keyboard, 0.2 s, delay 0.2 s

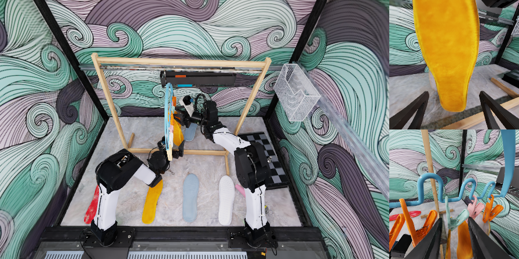R -99 568 602, -94 0 34, 34 -4 94, 42. L -109 745 565, 33 -1 94, 94 -6 -33, 89. Camera 877, 0 76 65, 100 1 0

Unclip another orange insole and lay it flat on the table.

R> a2 w1 x1 L> d1 w5
